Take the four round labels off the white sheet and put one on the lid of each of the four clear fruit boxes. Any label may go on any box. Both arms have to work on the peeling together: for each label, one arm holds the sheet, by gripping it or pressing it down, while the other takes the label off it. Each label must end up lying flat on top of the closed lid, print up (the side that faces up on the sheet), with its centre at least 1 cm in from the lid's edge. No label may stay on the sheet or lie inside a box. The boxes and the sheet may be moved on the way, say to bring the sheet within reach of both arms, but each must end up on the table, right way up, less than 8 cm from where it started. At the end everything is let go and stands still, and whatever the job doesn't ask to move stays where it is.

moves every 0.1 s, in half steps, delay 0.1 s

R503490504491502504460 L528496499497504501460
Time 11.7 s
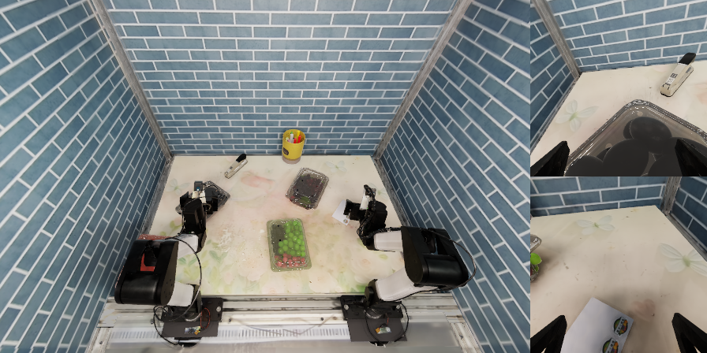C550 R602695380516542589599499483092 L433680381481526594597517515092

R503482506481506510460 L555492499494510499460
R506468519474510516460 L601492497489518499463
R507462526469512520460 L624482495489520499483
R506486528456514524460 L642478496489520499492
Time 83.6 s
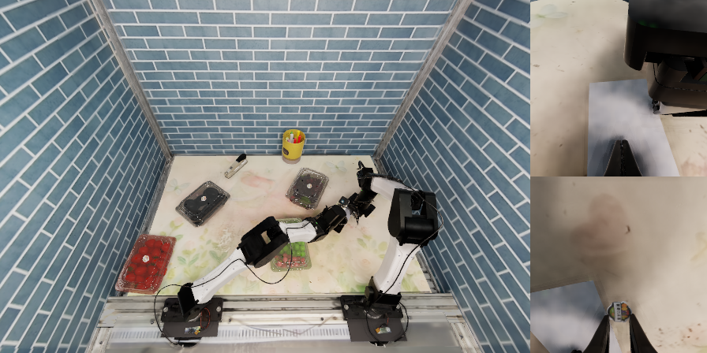C550 R600711372501600500566499425015 L585711374561550561573494432000

R507530499498500499494 L494518495497500505500
R506530501499500502495 L494518495497502505500
R505530503499500502495 L496516495
R504530502499500502495 L496516495
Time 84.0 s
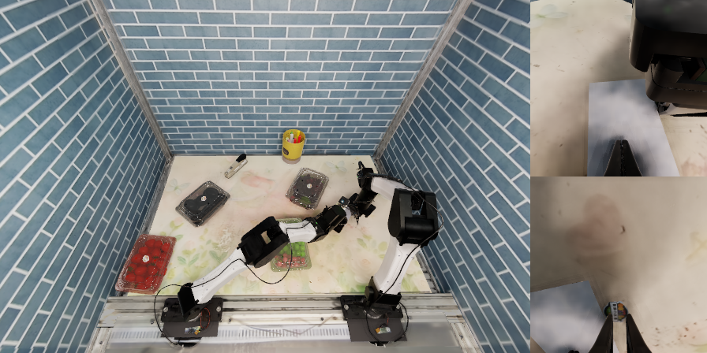C550 R600711371502600499566498425009 L585711374561550561573494432000

R503530504501500503495 L495516497
R504530505501500503495 L495516497
R504532505501500503495 L495516497
R502530505 L495514497
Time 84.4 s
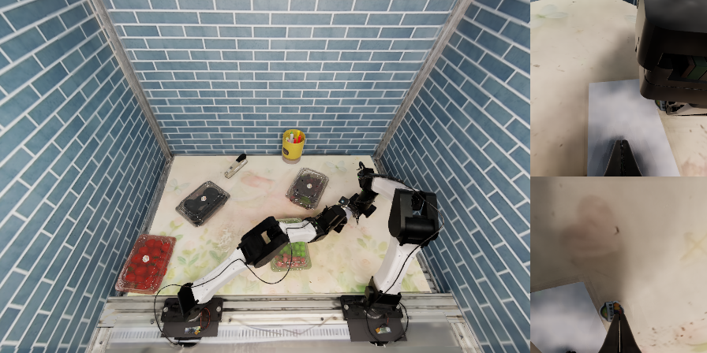C550 R601711371502600499566498425000 L585711374561550562573495432000

R502530505 L495514497
R501530507 L495514497
R502510505502500501506 L495516497
R502490505 L495514497
R502472505 L495516497
R502454505 L495514497
R501456507 L495514497
R501462503 L495514497
R502472496 L496492498498500504500
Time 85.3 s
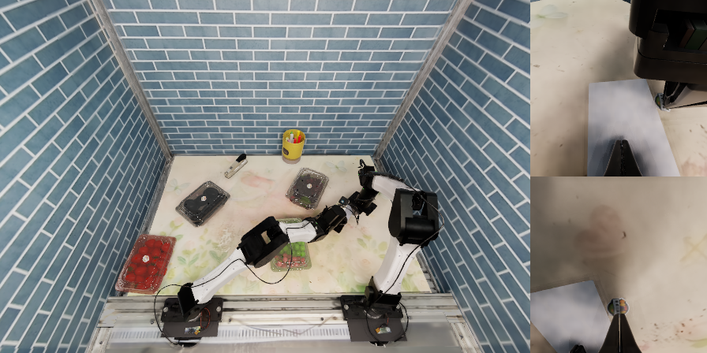C550 R601709372502600500566499425000 L585711374561550562573495432000

R500474496 L498468499499500502500
R501474498 L500452500501500498500
R503474499 L502436501502500496500
R502476501 L502436501
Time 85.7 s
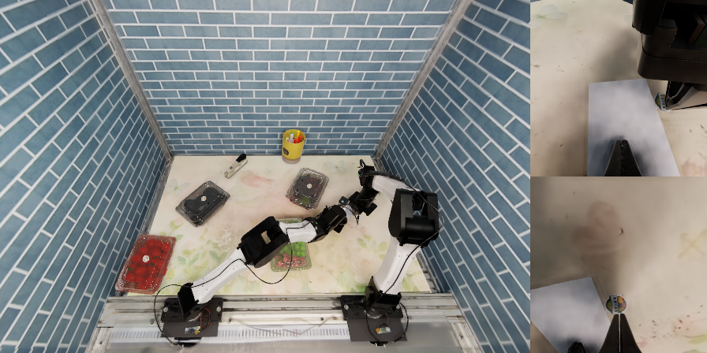C550 R601709372502600499566498425000 L585711374561550562573495432000

R501482503 L502438501
R500492500 L504438502
L504438502503500495500
L505438503504500493500
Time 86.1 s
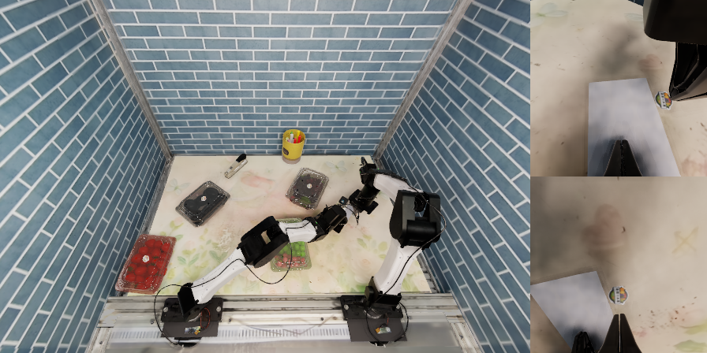C550 R601706372502600501566499425000 L585711374560551561573495432000

L504438505504500493500
L506438505504500493500
L511440506506500489500
L513442509507500488500
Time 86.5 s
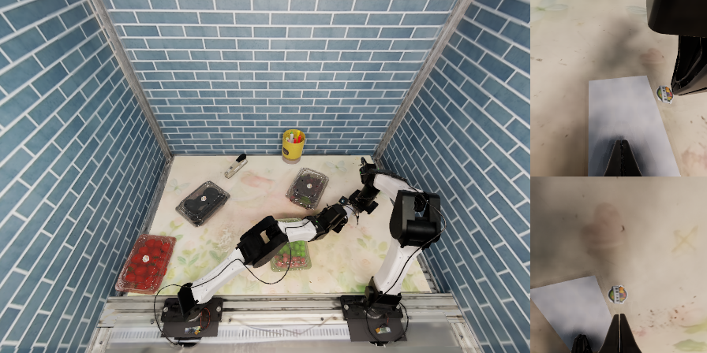C550 R601706372502600500566499425000 L583711373558555560573497432000

L515444510508500484500
L517444511508500484500
L517446511508500484500
L517446511510498485500
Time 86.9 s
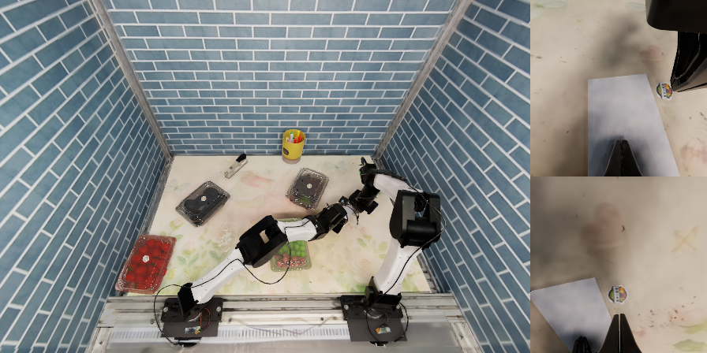C550 R601706372502600500566499425000 L583711372558557559573496432000

L517450511510498485500
L515456510509498487500
L511470508506498489500
L506484505503498495500
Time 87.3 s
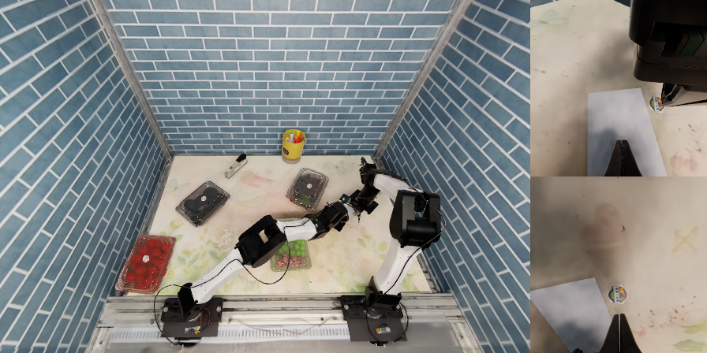C550 R601706372502600500566499425000 L585706373561552560573495431000

L503494504
hold
hold
hold
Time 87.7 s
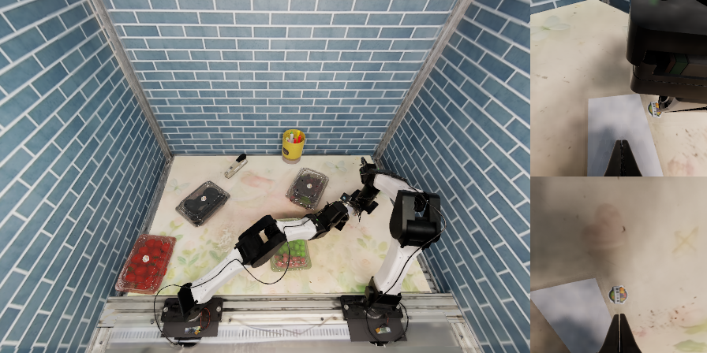C550 R601706372502600501566499425000 L585704373561550561573494432000

hold
L498506499
L499508497
L499508497
L499506497
L499506497
R501502498497500501537 L499506497
R501502498497500501537 L499506497
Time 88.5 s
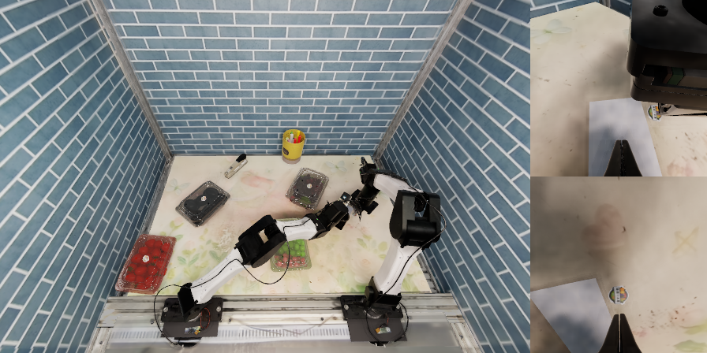C550 R601706372502600501566499425007 L585703374561549562573494432000

R501502498498500499521 L499506497
L499506497
L499506497
L498506499
L498506499
L498506499
L500506500
L500504500
L500504500
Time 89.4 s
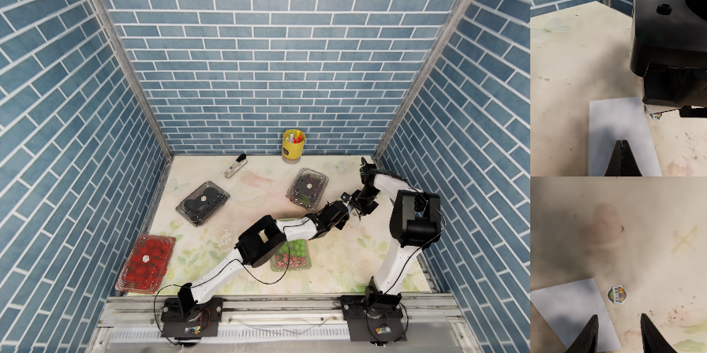C550 R601706372502600500566499425036 L585704374561550562573494432000

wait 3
L501520498
L500538500
R502514505 L500546500
R503530508 L500556500
R502536510 L499564497
R501534507 L496566495
R500534504 L495562497
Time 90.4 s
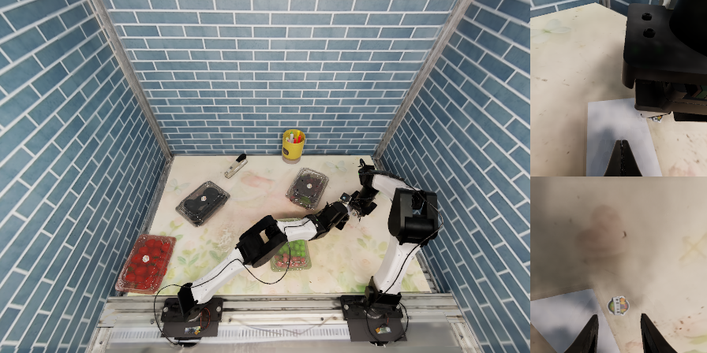C550 R601709373502600499566498425036 L586705374562548562573494432000

R500536500 L495558497
R500536496 L495558497
R501532494 L493562496
R500530491499500502495 L493560496
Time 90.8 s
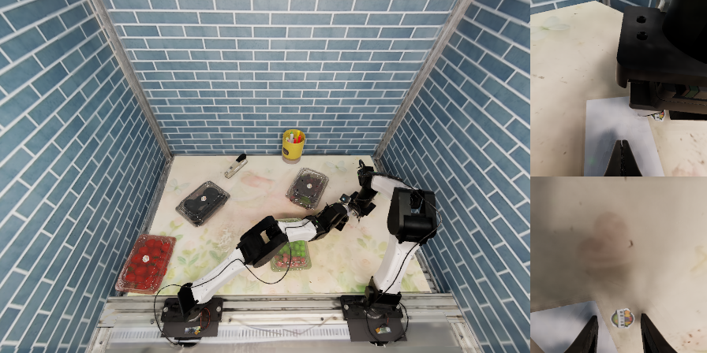C550 R601712374502600500566499425036 L586707374562548562573493432000

R500530491499500502495 L493554496
R500530491497500501493 L493552496
R499530488 L493548496
R502530488 L494550495
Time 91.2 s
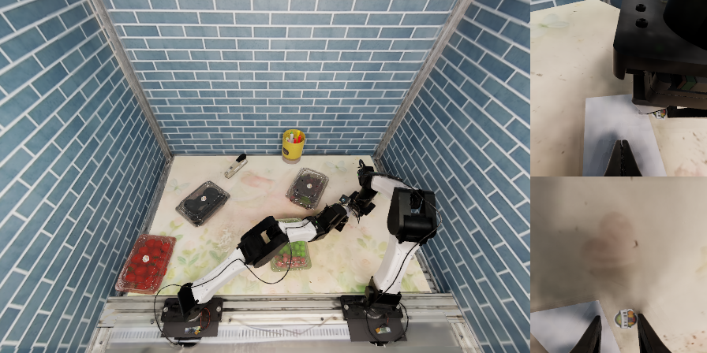C550 R600712374501600501566501425029 L586708374562548562573493432000

R503530486 L494550495
R503528486 L491546495497500505500
R503528486 L491532495
R503528486496500498495 L493524496
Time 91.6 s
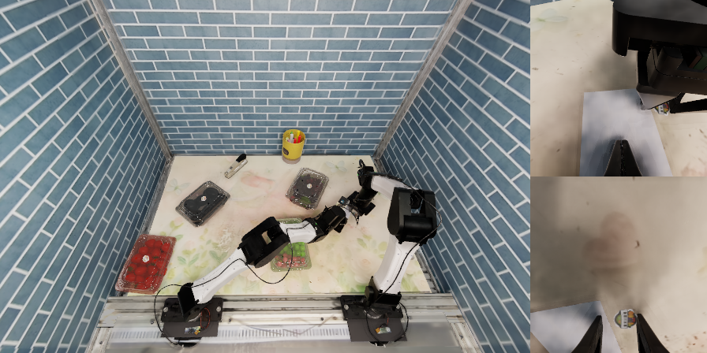C550 R600712374500600502566501425028 L586711374562548562573493432000

R503528486496500498495 L494524495497502505500
R503528486495500497493 L493524496496500507500
R504528484493500496493 L494522495496502507500
R505528482493500496493 L494522495496502507500
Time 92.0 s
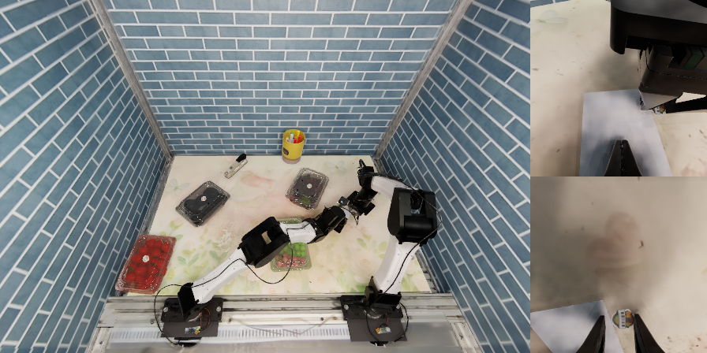C550 R600712375500600503566502425022 L586711374563547562573493432000

R504528484492500498493 L493522496496500507500
R502530483494500499493 L494522495496500507500
R501530485494500499493 L494520495496500507500
R499530484493500501495 L493520496496500507500
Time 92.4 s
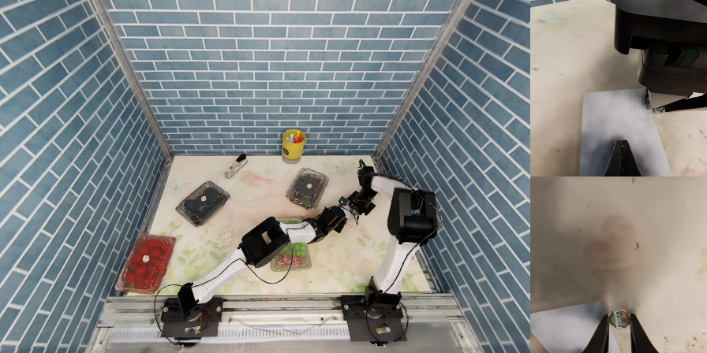C550 R601712374501600503566501425017 L586711374563547562573493432000

R501528485493500501495 L493520496497500505500
R499508484494500499506 L493520496497500505500
R499488484493500501500 L496518495
R499470484494500499500 L495518497
R500454487 L495516497
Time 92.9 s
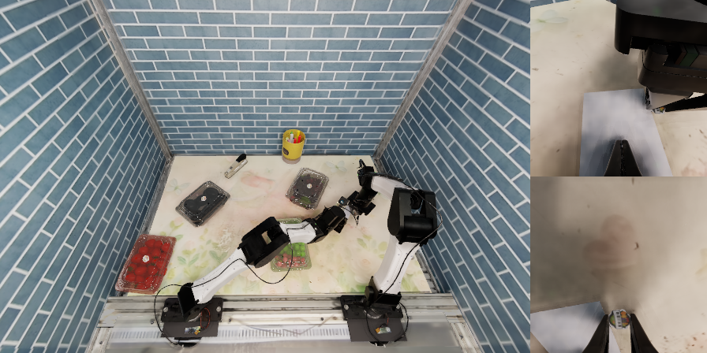C550 R601711374501600502566501425017 L586711374563547562573493432000

R500456491 L495516497
R501460498 L495516497
R498468499 L496492498
R499470502 L498468499499500502500
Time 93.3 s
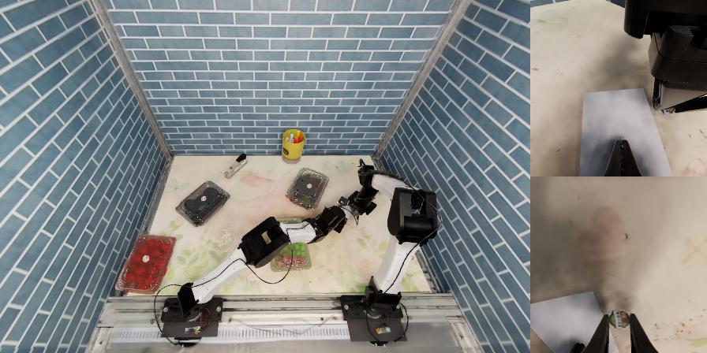C550 R601710372502600498566497425017 L586711374563547562573493432000

R498470504 L500452500501500498500
R499470506506500501506 L502436501502500496500
R499472506506500501500 L502438501
R499478506 L502438501
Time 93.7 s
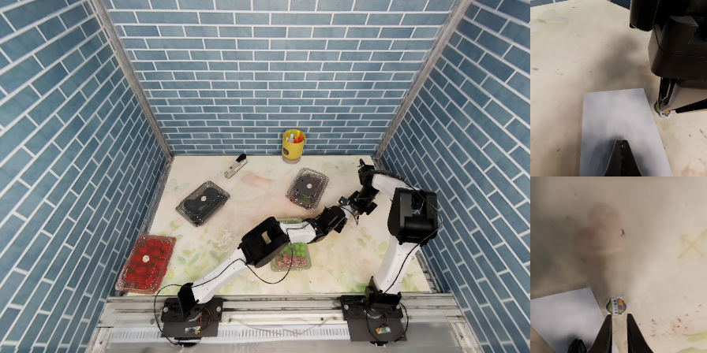C550 R601708372502600498566497425011 L586711374562547562573493432000

R500500500500500500506 L500500500500500500500
R500500500500500500500
hold
R500504500500500500506
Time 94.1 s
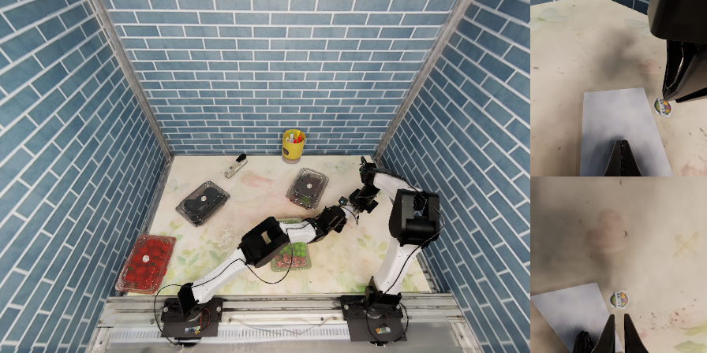C550 R601706373502600500566499425007 L586711374562548562573493432000

hold
hold
R500504500500500500506
hold
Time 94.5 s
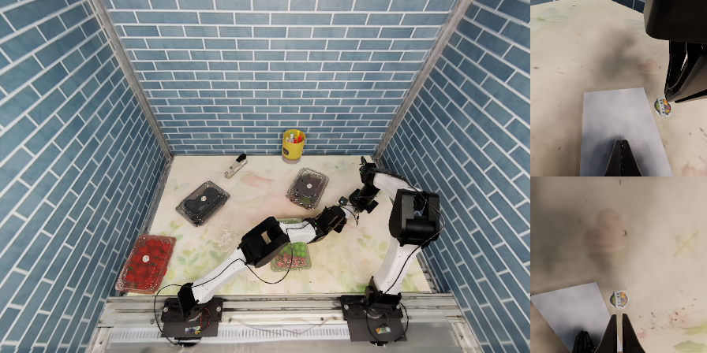C550 R601706373502600500566499425003 L586711374562548562573493432000

R501506498497502501535
R502508496496502503536
R500508496496502503519
R499508497
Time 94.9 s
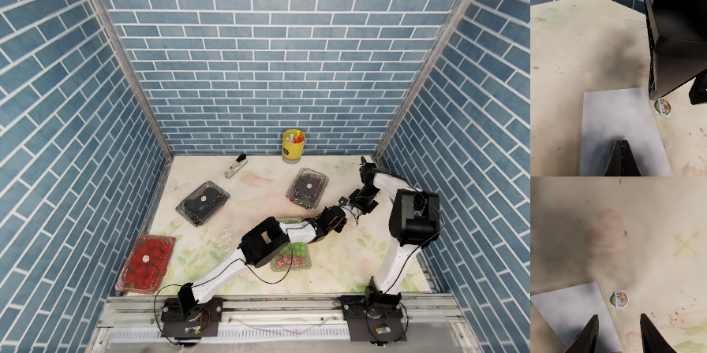C550 R601706373502600500566499425035 L586711374562548562573493432000

R499508497
R499508497
R499508497
R499506497
R499506497
R498508499
R498508499
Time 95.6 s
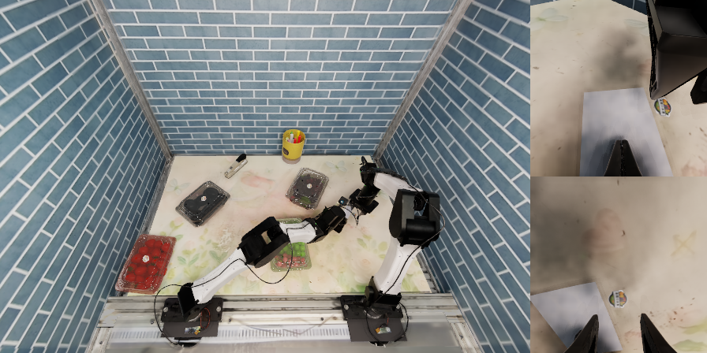C550 R601706373502600499566498425035 L586711374562548562573493432000

R498508499
R500504500
hold
hold
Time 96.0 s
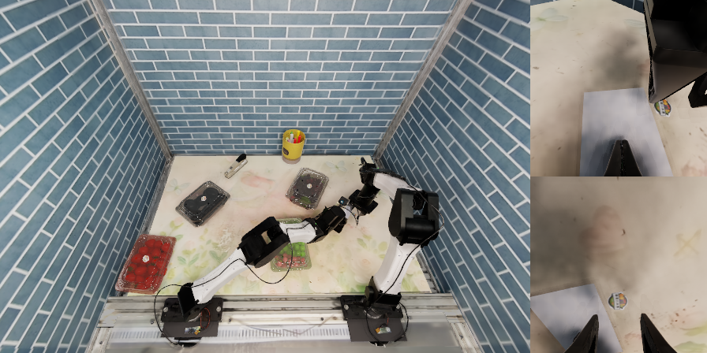C550 R601707372501600498566498425035 L586711374562548562573493432000

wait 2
L496504495505500507500
L493508492510500515500
L487510495509494514500
L479510500504486514500
L472510506499478511500
L464510508496472512500
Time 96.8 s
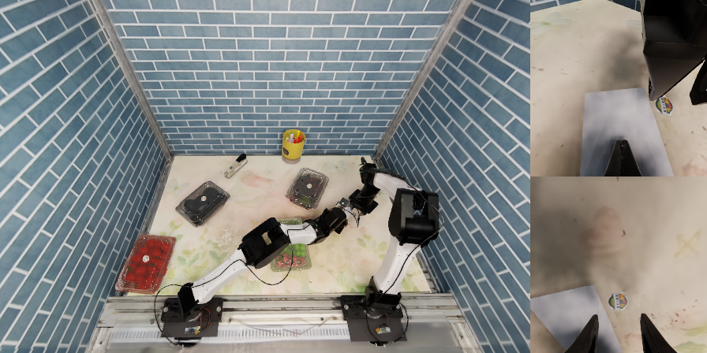C550 R601707372501600498566498425035 L585711374559547565575498434000

L458512512493468512500
L452512513491464513500
L458512512491472513500
L465512511492480511500
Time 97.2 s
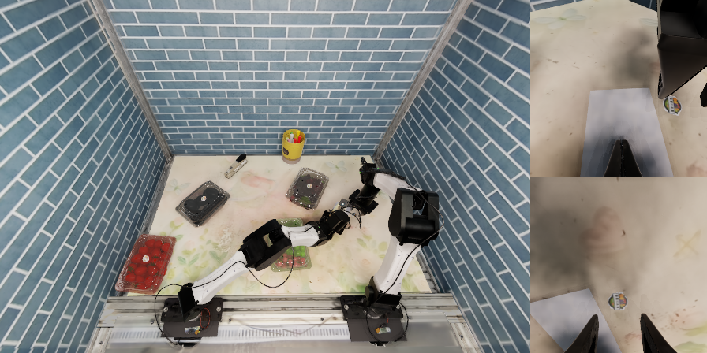C550 R601707372501600498566498425035 L583711374551548571581498442000

L469512511494486511500
L472512510494488511500
L472510510497490510500
L472510510497490510500
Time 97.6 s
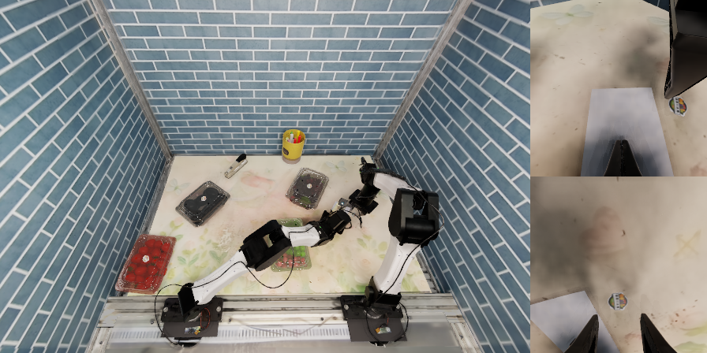C550 R601707372501600498566498425035 L583711374549550572584498445000

L475510509497492510500
L477510508497494510500
L478510507497494510500
L478510507497496510500
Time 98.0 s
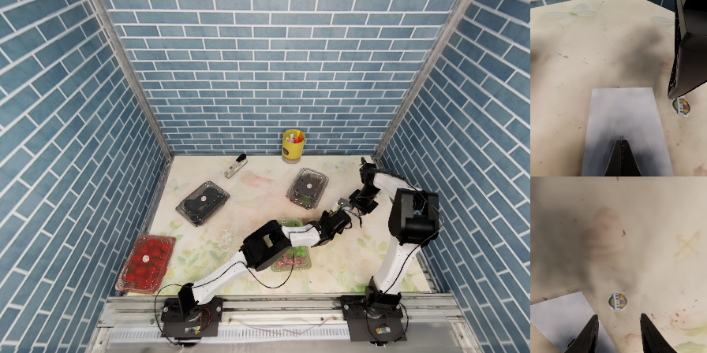C550 R601707372501600498566498425035 L582711374547550573584498446000

L478510507495496509500
L481510506495496509500
L481510506496496507500
L484510505496496507500
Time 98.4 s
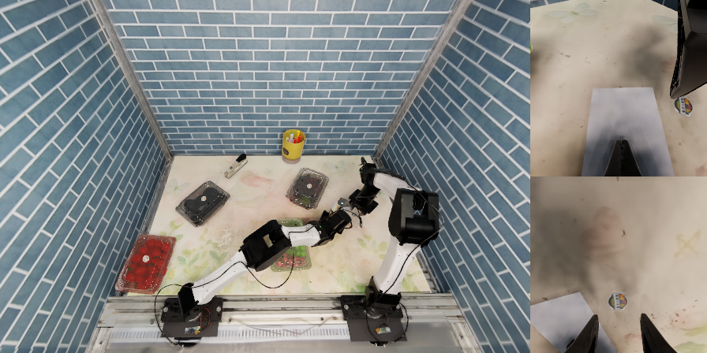C550 R601707372501600498566498425035 L582711374546550573585499447000

L484510505497498505500
L486510506497498505500
L486510504497498505500
L486510506497498505500
L486510504497498505500
L486510504497498505500
L486510506497498505500
L486510506497498505500
L486510504497498505500
L486510504497498505500
R498512499500496500500 L486510504497498505500
R496524500500490500500 L486510504497498505500
R496530500500490500500 L486510504497498505500
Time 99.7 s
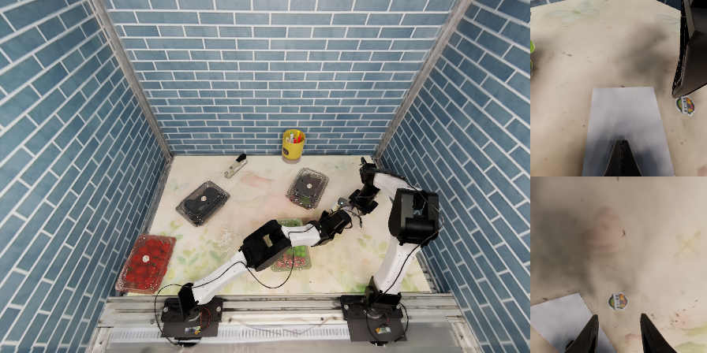C550 R601707373501600499566498425035 L581711374546551573585499448000

R494536495500492500500 L486510504497498505500
R495528493497492501500 L486510504497498505500
R495518493499494502500 L486510504497498505500
R496512495 L486510504
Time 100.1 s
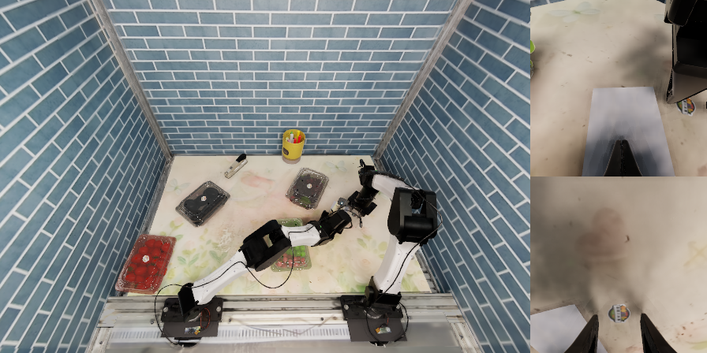C550 R601710373501600498567498426035 L581711374545551573585499448000

R494508495 L486510504497498505500
R494508495 L486510504497498505500
R493508492 L486510504
R495506493 L486510504
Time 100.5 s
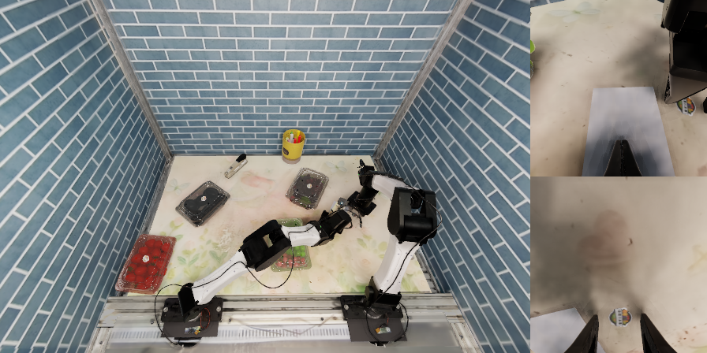C550 R601711373501600499568499426035 L581711374545551573585499448000

R496502495 L486510504
L486510504
L486510504
L486510504
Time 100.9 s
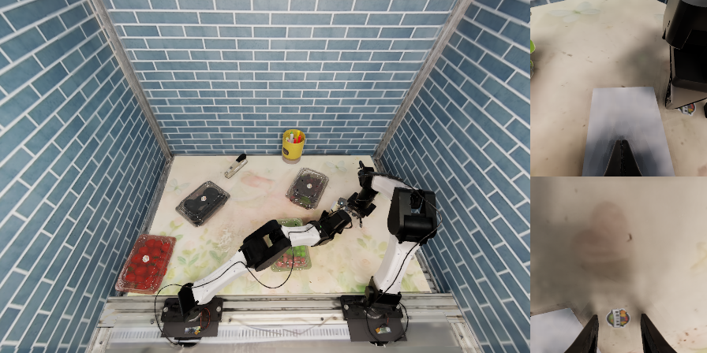C550 R601712372500600498568499427035 L581711374545551573585499448000

L486510504
L486510504
R500504500 L486510504
R498512499 L486510504
R498514499 L486510504
R498516499 L488510505
R498516499498500499495 L488510505
R499516497498500499495 L486510504
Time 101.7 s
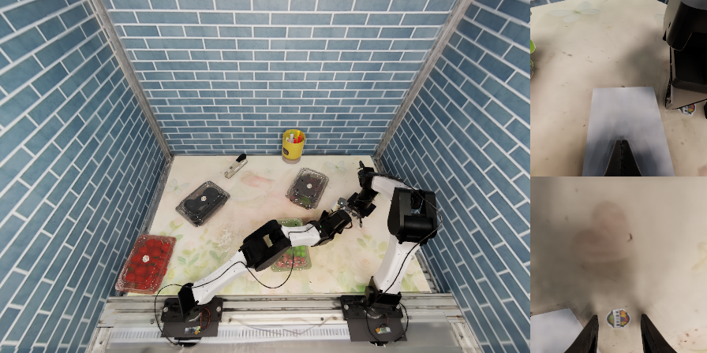C550 R601712372500600499569499427035 L581711374545551573585499448000

R499516497498500499493 L488510505
R497516496 L488510505
R497516496 L488510505
R497516496 L488510505
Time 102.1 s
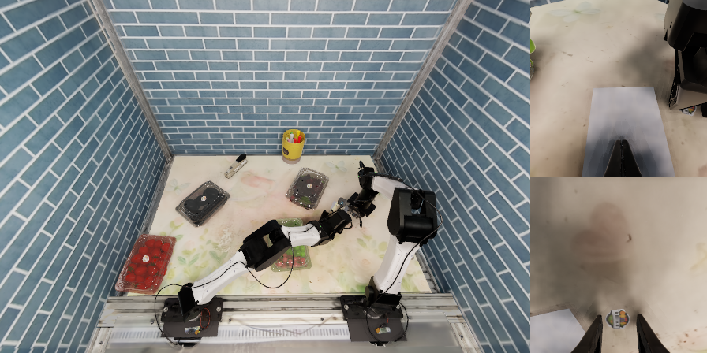C550 R601712372501600499569499427028 L581711374545551573585499448000

R497516496 L488510505
R497516496 L488510505
R497516496497500501495 L488510505
R497516496497500501495 L488510505
R497516496497500501493 L488510505
R497516496497500501493 L488510505
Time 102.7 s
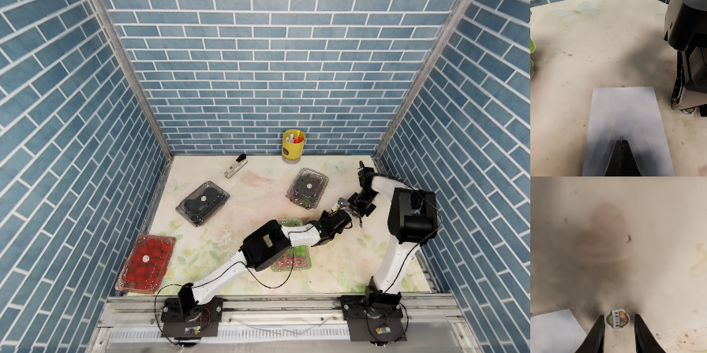C550 R601712372501600499569499427023 L581711374545551573585499448000

R497516496497500501493 L488510505
R497516496497500501493 L488510505
R497516496496500500493 L488510505
R497516496496500500493 L488510505
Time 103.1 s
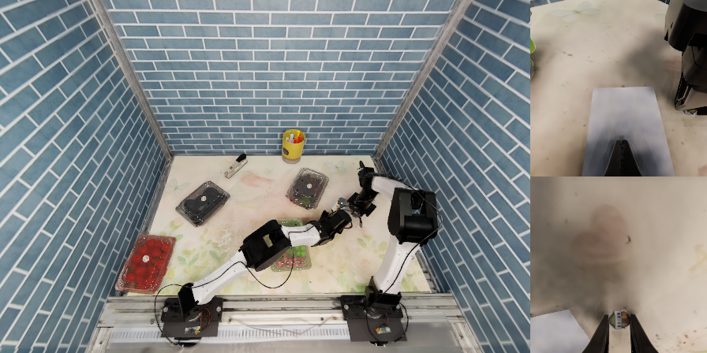C550 R601712372501600499569499427016 L581711374545551573585499448000

R497516496497500501495 L488510505
R497516496497500501495 L488510505
R497502496497500501506 L488510505
R497490496 L488510505
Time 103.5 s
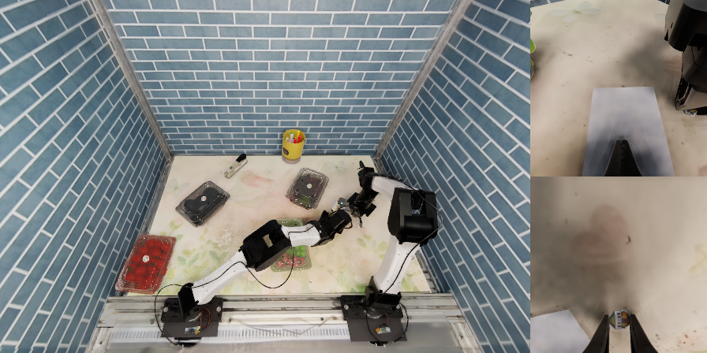C550 R601712372501600499569499427016 L581711374545551573585499448000

R497472496 L488510505
R496456498 L488510505
R496456498 L488510505
R498458504 L488510505
R498462508 L488510505
R499464511 L488510505
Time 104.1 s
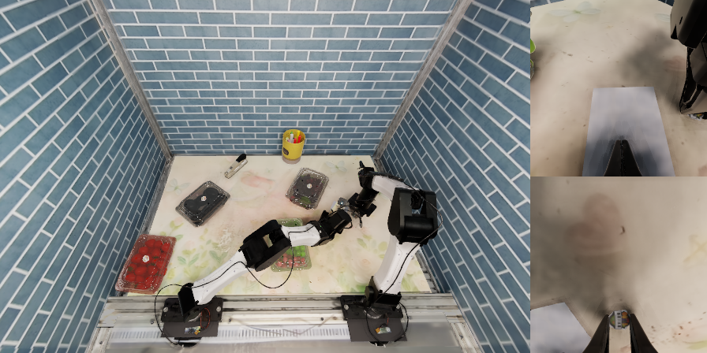C550 R601711371500600496569497427016 L581711374545551573585499448000

R499468511 L488510505
R498476508 L488510505
R498484504 L488510505
R501492503 L488510505
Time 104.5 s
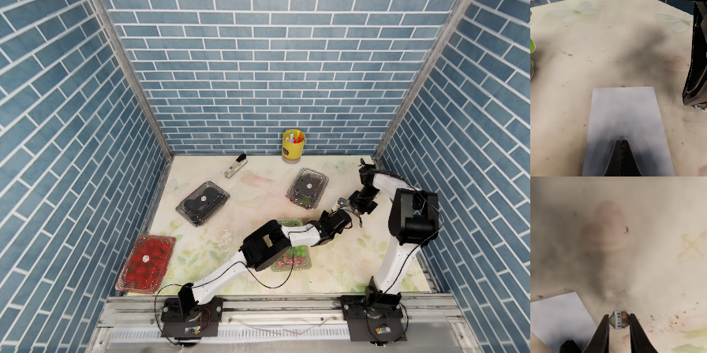C550 R601707372501600498569498427016 L581711374545551573585499448000

L488510505
L488510505
L488510505
L488510505
L488510505
L490490506498500504500
L490470506499500502500
L494452508501500498500
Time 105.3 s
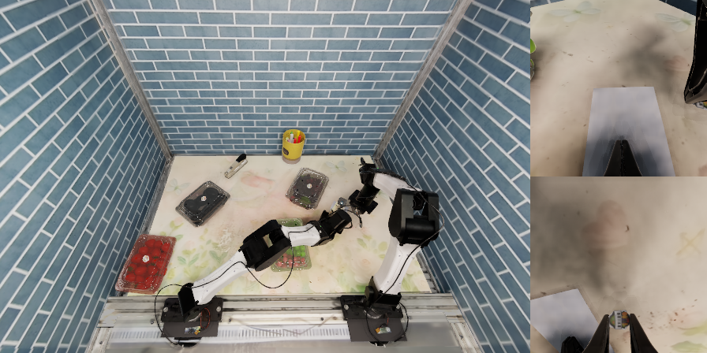C550 R600706372501600498569498427016 L581711374545551573585500448000

L500436509504500493500
L505438507506500489500
L511438508507500488500
L516438508507500486500
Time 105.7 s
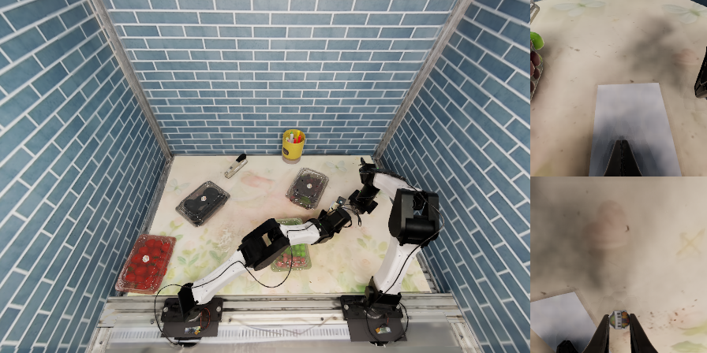C550 R600706372501600498569498427016 L578711374542555572586503449000

L519438508508502484500
L519438508508502484500
L519438508508502484500
L519440508508502484500
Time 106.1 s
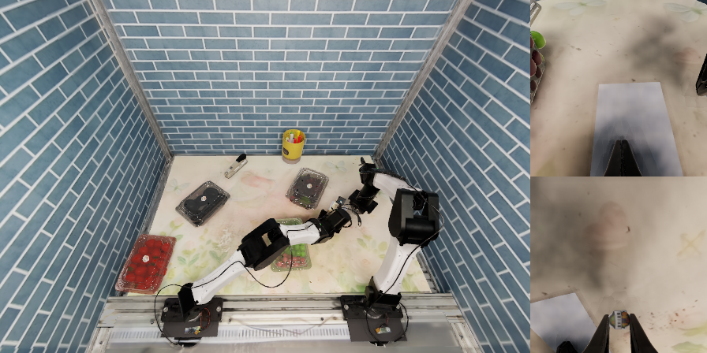C550 R600706372501600498569498427016 L578711374541556572586503449000

L519442508508502484500
L521444507508502484500
L521444507508502484500
L524446506507502483500
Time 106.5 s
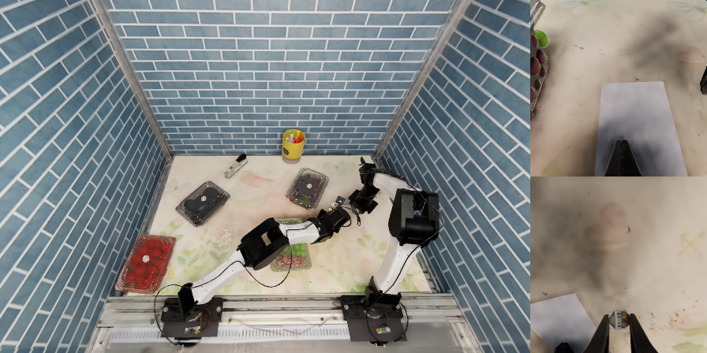C550 R600706372501600499569499427016 L577711375540556572586504449000

L523448503507502483500
L523456503506502485500
L519468503506502489500
L514482499504502493500
